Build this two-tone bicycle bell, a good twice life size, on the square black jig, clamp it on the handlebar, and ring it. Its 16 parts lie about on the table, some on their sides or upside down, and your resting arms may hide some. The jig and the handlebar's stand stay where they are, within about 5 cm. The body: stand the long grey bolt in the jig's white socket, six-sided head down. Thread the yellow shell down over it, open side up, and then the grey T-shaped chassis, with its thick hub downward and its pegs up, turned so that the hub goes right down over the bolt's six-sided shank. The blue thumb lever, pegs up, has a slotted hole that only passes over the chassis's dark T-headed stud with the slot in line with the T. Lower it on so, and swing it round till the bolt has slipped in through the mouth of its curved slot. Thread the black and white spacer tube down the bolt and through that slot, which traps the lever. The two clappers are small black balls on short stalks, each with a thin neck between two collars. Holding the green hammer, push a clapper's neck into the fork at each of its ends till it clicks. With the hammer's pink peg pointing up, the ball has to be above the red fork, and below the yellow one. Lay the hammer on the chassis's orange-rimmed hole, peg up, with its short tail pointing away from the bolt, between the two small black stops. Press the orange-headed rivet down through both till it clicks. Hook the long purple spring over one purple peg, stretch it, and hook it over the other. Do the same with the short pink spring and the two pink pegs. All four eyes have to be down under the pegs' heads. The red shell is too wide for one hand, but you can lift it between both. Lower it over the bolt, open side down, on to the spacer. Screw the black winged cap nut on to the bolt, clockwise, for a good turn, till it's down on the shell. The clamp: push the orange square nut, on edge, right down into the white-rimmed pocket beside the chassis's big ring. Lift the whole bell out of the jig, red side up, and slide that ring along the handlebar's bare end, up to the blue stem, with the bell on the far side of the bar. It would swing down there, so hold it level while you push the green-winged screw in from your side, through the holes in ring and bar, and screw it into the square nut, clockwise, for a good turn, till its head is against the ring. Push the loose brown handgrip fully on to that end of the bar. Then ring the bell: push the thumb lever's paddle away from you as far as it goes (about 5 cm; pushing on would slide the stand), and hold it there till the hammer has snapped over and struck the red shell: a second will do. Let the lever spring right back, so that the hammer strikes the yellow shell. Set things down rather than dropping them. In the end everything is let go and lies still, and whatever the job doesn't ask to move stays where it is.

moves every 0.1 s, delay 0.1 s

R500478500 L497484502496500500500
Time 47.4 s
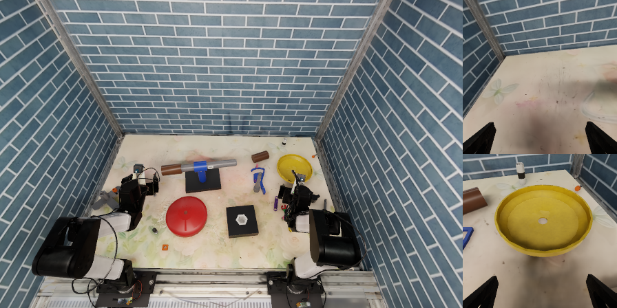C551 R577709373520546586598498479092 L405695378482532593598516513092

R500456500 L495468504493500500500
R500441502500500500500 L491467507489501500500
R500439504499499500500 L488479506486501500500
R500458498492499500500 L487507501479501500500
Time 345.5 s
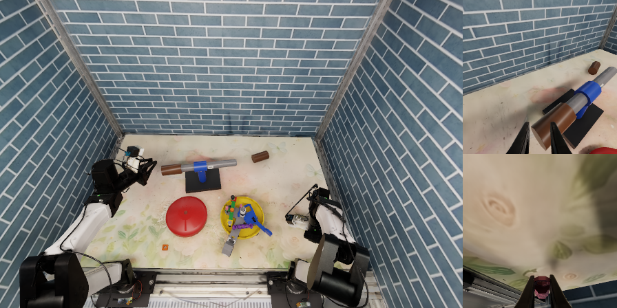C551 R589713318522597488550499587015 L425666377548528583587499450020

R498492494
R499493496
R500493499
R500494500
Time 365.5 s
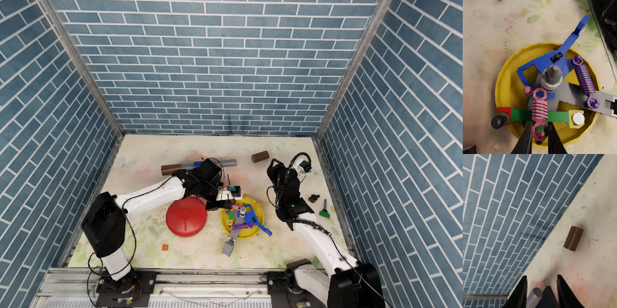C551 R548665376501527596551583477030 L503692342564576495491501400015

L505497506500487498490
L505497506500487498490
L505497506500487498490
L505496507500487498490
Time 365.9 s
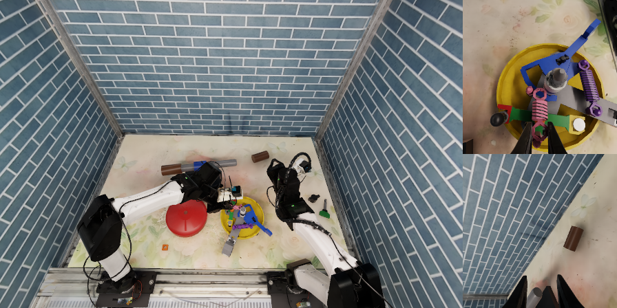C551 R548665376501527596551583477030 L503692342565576501500501400015

L505497507500486498490
L504497507500486498490
L504496507500489498490
L503496508500492498490
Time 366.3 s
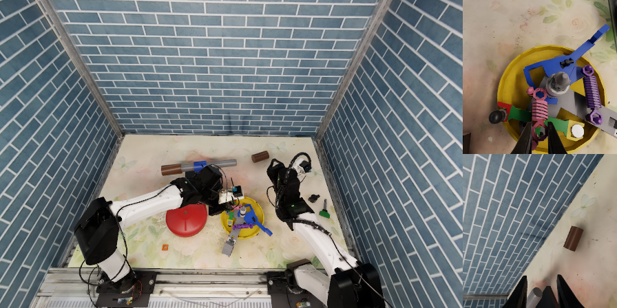C551 R548665376501527596551583477030 L504692341564576507510500400015

L503496509501494498490
L503496509501495498490
L503496509502496498490
L503496508502496498490
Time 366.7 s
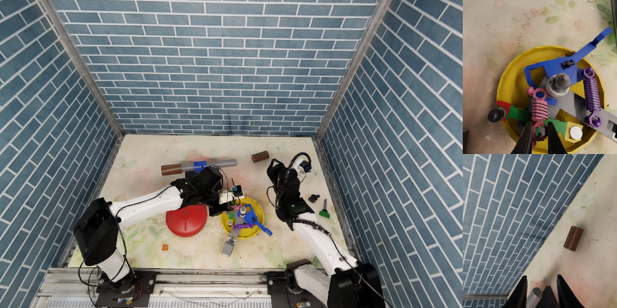C551 R548665376501527596551583477030 L504692341564576508513499401015

L503496507502498498490
L503496506502498498490
L503496505502499498490
L503496505503499498490
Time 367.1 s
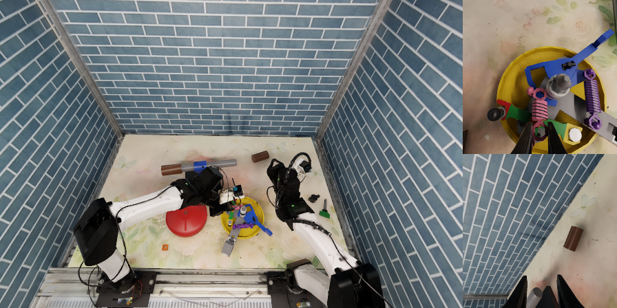C551 R548665376501527596551583477030 L504692341564576508515498401014

L503496505503500498490
L502496505503500498490
L502496505
L502496505
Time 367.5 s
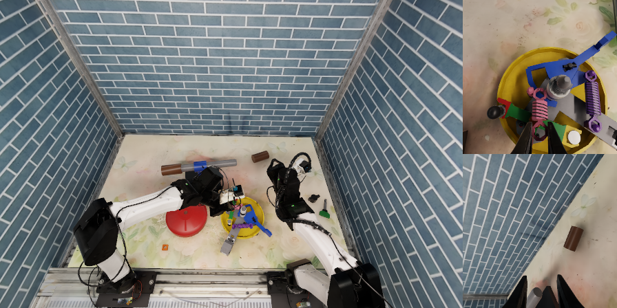C551 R548665376501527596551583477030 L505692341564576509515499401015

L502496504
L502496504
L502496504
L502496504
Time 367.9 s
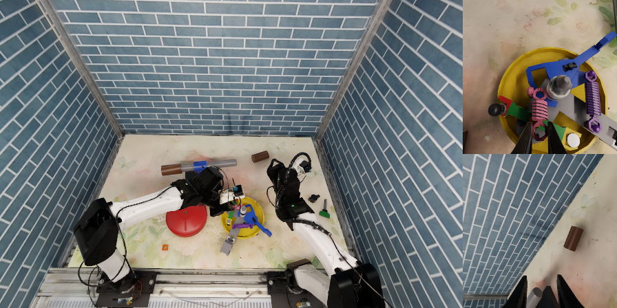C551 R548665376501527596551583477030 L505692341565576509515499401014

L502496504
L502496504
L502496504
L502496504
L502496504
L502496504
L502496504
L502496504
L502496504
L502496504
L502496504
L502497504
L502496504
L502496504
L502496504
L502496504
L502496504
L502496504
L502496504
L502496504
L502497504
L502497504
L501496504
L501496504
L502497504
L502497504
L502496506501501500490
L502496508501502501490
L502494510501503503490
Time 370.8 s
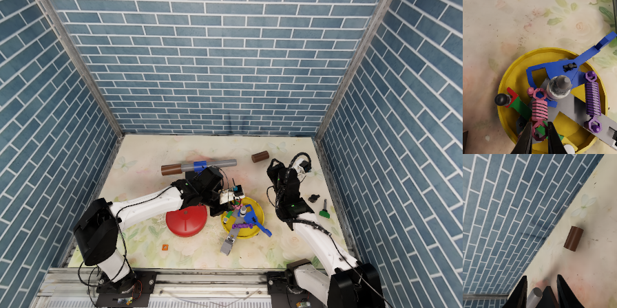C551 R548665376501526596551583477030 L505692341565576509514499401015

L502494512501504504490
L498506503497504506490
L493525488491505509490
L491533480488505511490
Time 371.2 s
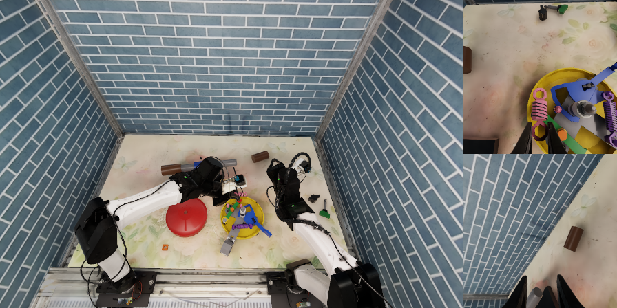C551 R548665376501526596551583477030 L508683350569570519516510402015

L491532480488505510490
L491530480488505510490
L491530479488504510490
L490528480488504509490
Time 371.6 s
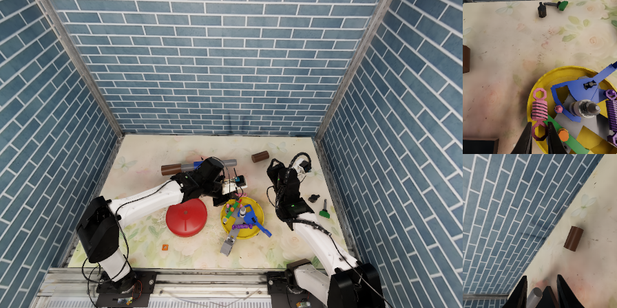C551 R548665376501526596551583477030 L508686350567572517515509402015

L491520481489503508490
L491514484491503506490
L493510487494502505490
L495506492496501503490
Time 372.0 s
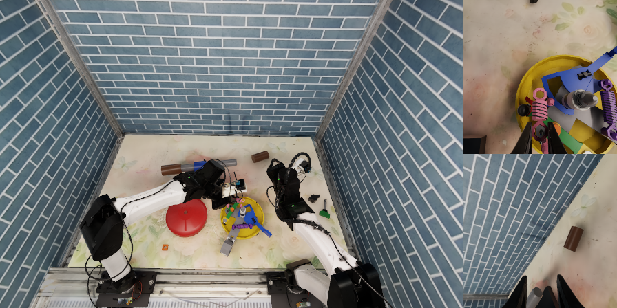C551 R548665376501526596551583477030 L506690347564576511512504401015

L497503495498500502490
L498502498
hold
hold
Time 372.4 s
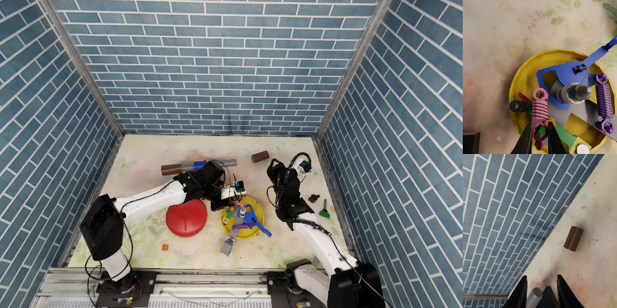C551 R548665376501526596551583477030 L505691345563577508512501401015

hold
hold
hold
hold
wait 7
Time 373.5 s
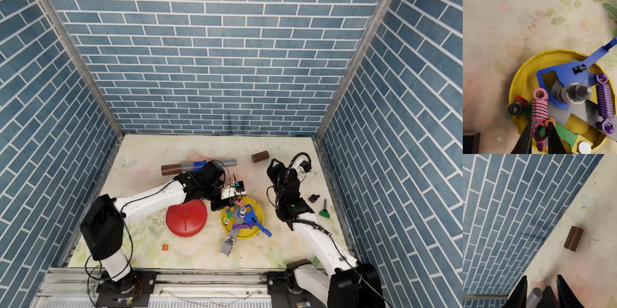C551 R548665376501526596551583477030 L505691345563577509512502401015

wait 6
L499500500500502500490
L499501499500505499490
L499501499500507499490
L500502497500509498490
L500505498499508498490
L501507499499507498490
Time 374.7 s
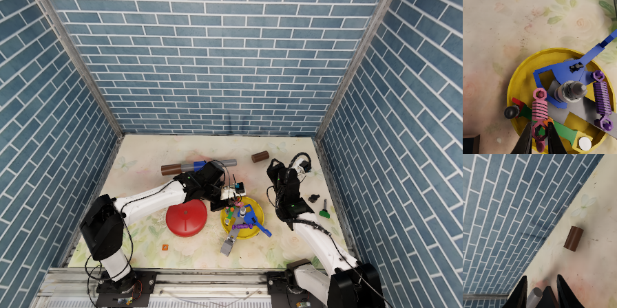C551 R548665376501526596551583477030 L505691344563577506507502400015

L502507500499506498490
L502510500499505498490
L502512501499504498490
L502512501499503499490
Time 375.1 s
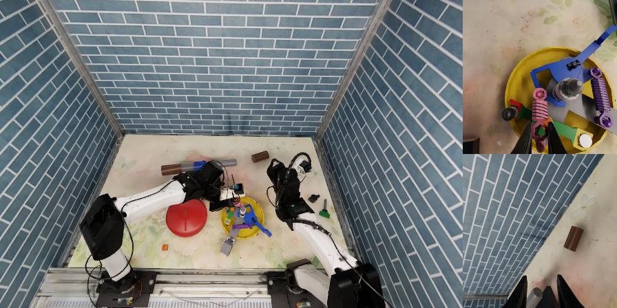C551 R548665376501526596551583477030 L505692344564576505504503400015

L502510501498502499490
L503507502499502499490
L503506502499502499490
L503506501498502499490
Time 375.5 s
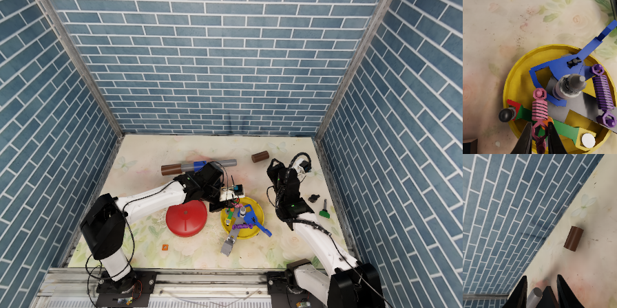C551 R548665376501526596551583477030 L505693344564577505504503400015

L503506501498502499490
L502505501
L501505501
L501504500
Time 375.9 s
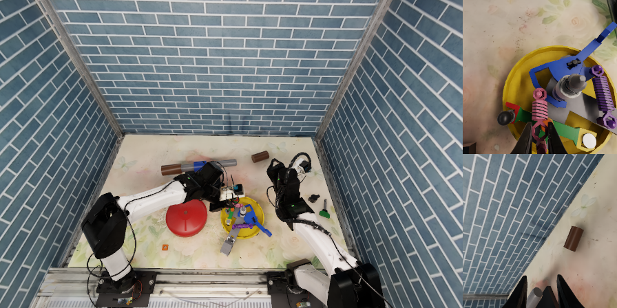C551 R548665376501526596551583477030 L505694344566575503502502400015

L500504500
L500503500
L499503501
L498502500
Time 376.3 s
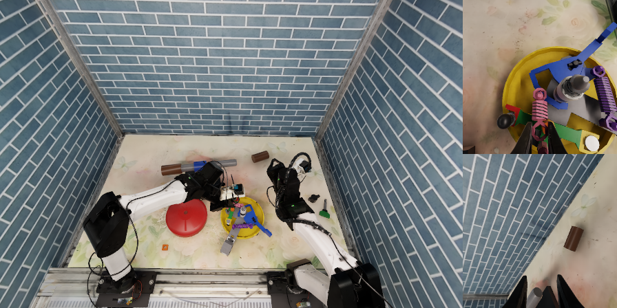C551 R548665376501526596551583477030 L506694345566575502502501400015

L497502500
L498501500
L498501500
L498504500
L498506500
L498505500
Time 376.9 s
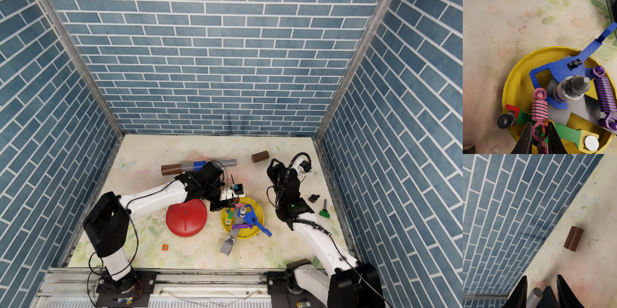C551 R548665376501526596551583477030 L506694345566575502502501400015

L498505500
L498505500
L498505500
L499505500
L499505499
L499505499
L498505500
L498505500
L498505499
L500503499500499502490
L502500500501497503490
L499500500501496504490
L495499500501496504490
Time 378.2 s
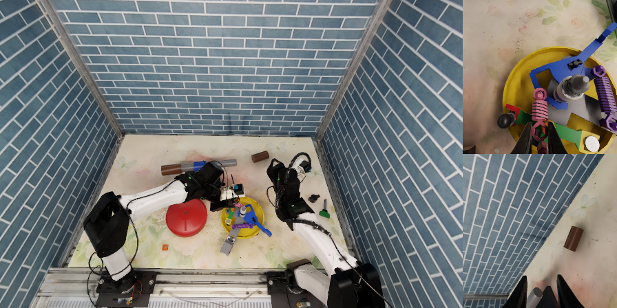C551 R548665376501526596551583477030 L506694345566575502502502400015

L492499499500496501490
L488499499501496498490
L485500498501495497490
L486498498500496496490
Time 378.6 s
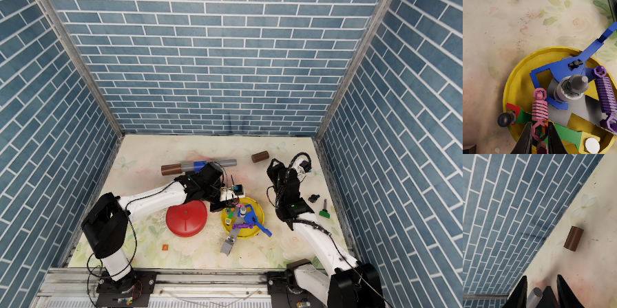C551 R548665376501526596551583477030 L506694345567574505503504400015

L486498498499496496490
L485497498498496496490
L483497497497496496490
L483497497497496496490
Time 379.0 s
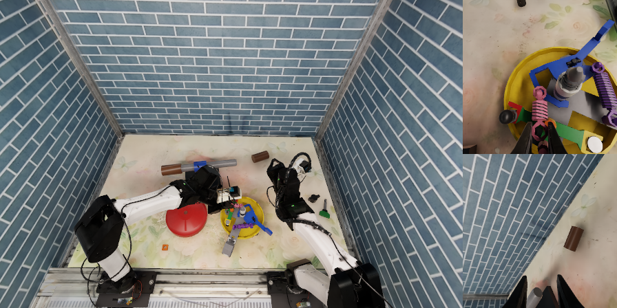C551 R548665376501526596551583477030 L504695344571570507504506400015

L486496498497496498490
L489496498497497499490
L490496498496497500490
L490496498496497501490
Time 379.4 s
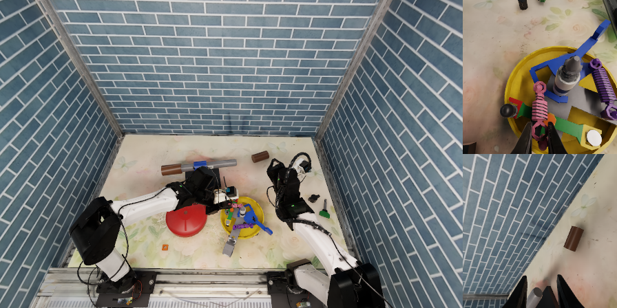C551 R548665376501526596551583477030 L503695344573567508505506400015

L490496498497497501490
L492496498497497501490
L493497499
L495497499
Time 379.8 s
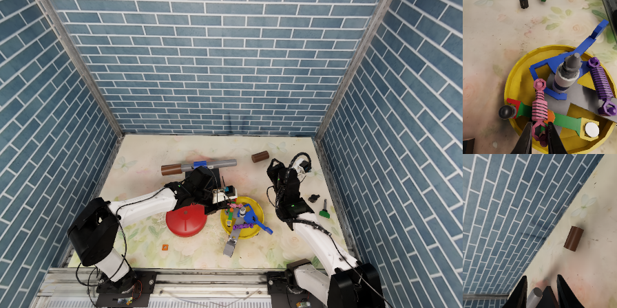C551 R548665376501526596551583477030 L501694344573568507507503400015

L498498500
hold
L502500501
L502500501
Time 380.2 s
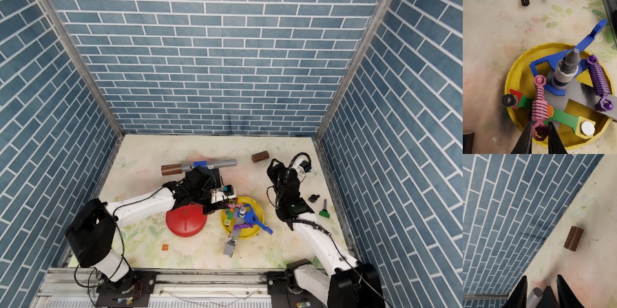C551 R548665376501526596551583477030 L500694344572569507508502400015

L502500501
hold
hold
hold
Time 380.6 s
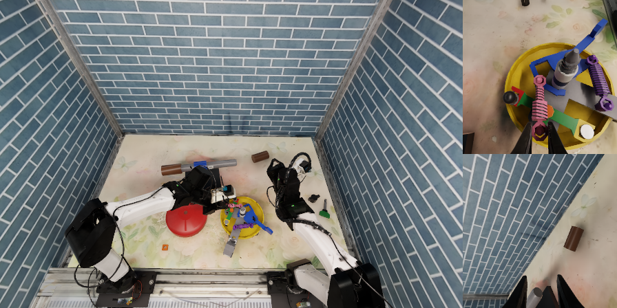C551 R548665376501526596551583477030 L500694344572569507508502400015

hold
hold
hold
L501503500501501494490
L501506500501501488490
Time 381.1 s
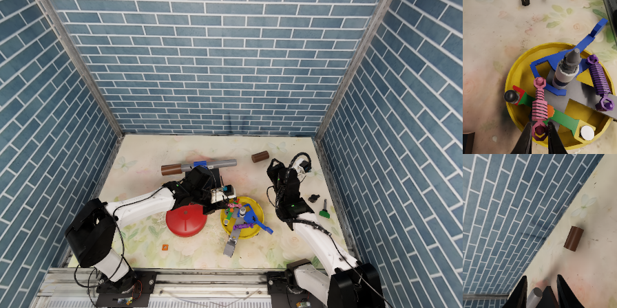C551 R548665376501526596551583477030 L500694344573568508508502400015

L501507500502501484490
L500506500501501482490
L502504500501501486490
L502504500500501489490
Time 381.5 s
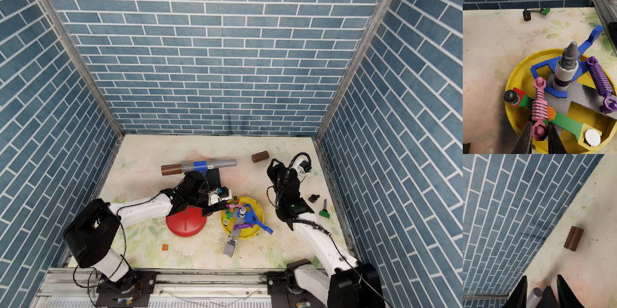C551 R548665376501526596551583477030 L500696344582556509508504400015

L502505500500501491490
L502506500499501494490
L502506500499501496490
L502506499
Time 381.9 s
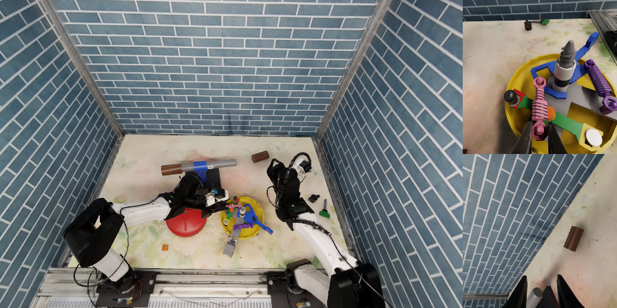C551 R548665376501526596551583477030 L500697344587549509508504400015

L501506499
L501506499
L501506499
L501506499
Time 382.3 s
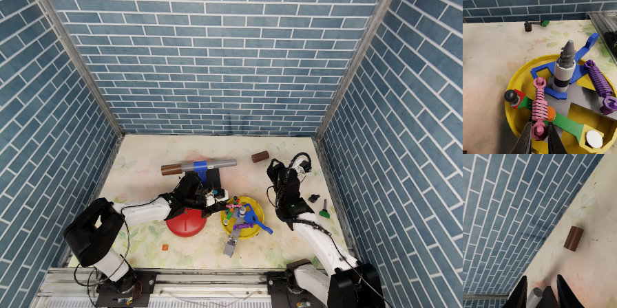C551 R548665376501526596551583477030 L500697344587548509508504400015

L501506499
L501506499
L501508499
L501511499
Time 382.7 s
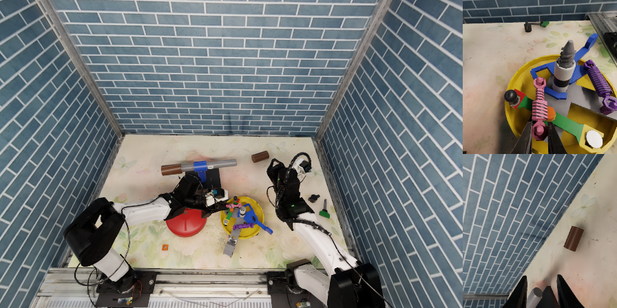C551 R548665376501526596551583477030 L500697344587548509507504400015

L501511499
L501511499
L501511499
L501511499
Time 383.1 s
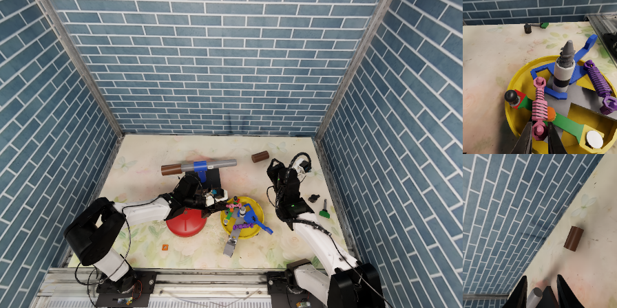C551 R548665376501526596551583477030 L500697344588547508507505400015

L501511499498499502490
L501511499498499502490
L501511499498499502490
L501511499498499502490
L501507499497499507490
L501503499497499511490
L501499500497498515490
L499497500498498518490
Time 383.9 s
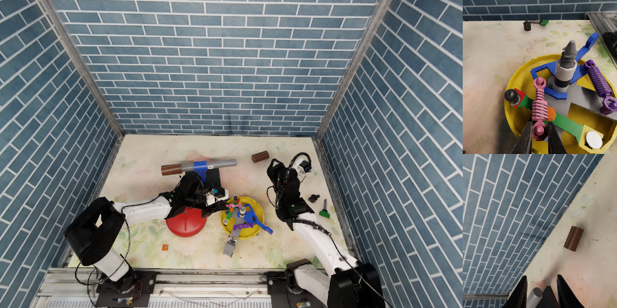C551 R548665376501526596551583477030 L500697344586551507508502400015

L498493500499499519490
L497491499500499519490
L496494498500500514490
L496497498501501508490
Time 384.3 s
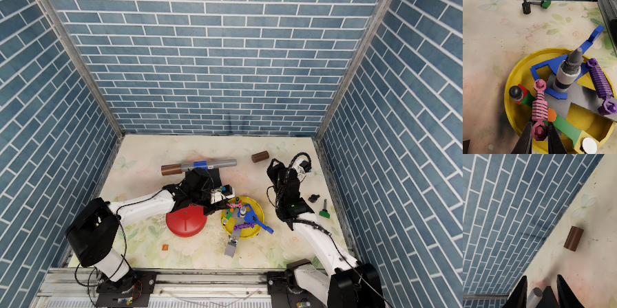C551 R548665376501526596551583477030 L501695344576565507509500400015

L497498498502502504490
L499498499502502503490
L499498499502501502490
L499498499502501502490
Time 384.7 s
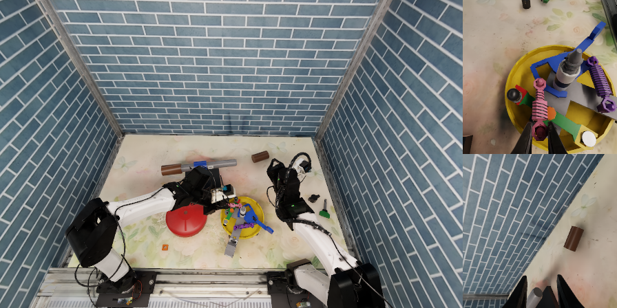C551 R548665376501526596551583477030 L500694344574567507509501400015

L500498499
L499498499
hold
hold
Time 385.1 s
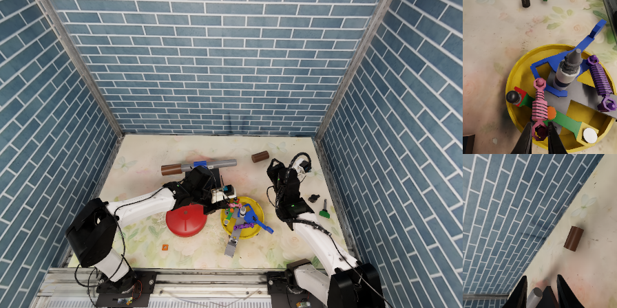C551 R548665376501526596551583477030 L500694344573568508508503400015

hold
hold
hold
hold
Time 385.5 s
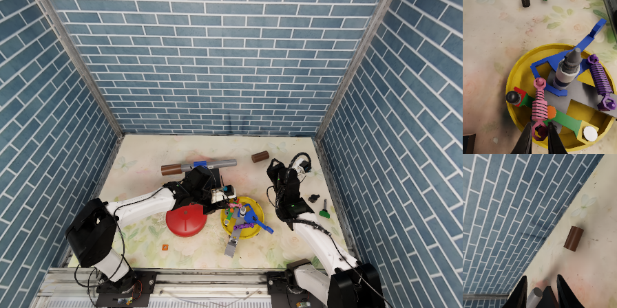C551 R548665376501526596551583477030 L500694344573568508508503400015

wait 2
L500499498
L499499497
L499500497
L500500498
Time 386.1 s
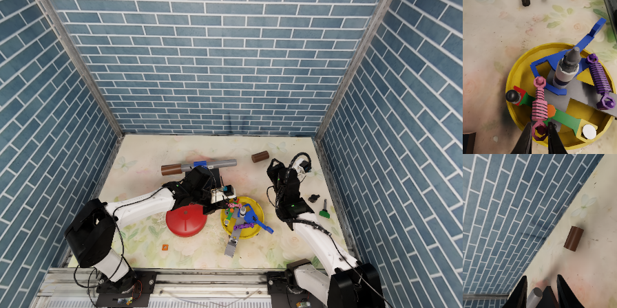C551 R548665376501526596551583477030 L499694344572569508508503400015

hold
hold
hold
hold
hold
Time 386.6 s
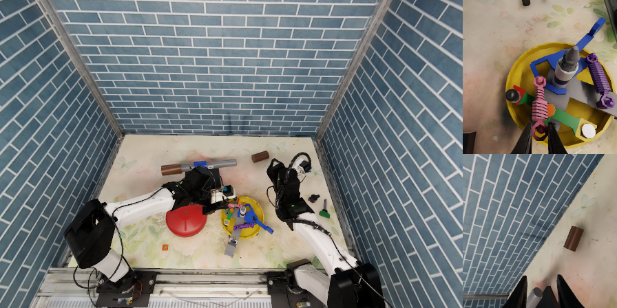C551 R548665376501526596551583477030 L499694344572569508508503400015

hold
hold
L501502499500500494490
L501505499500500489490
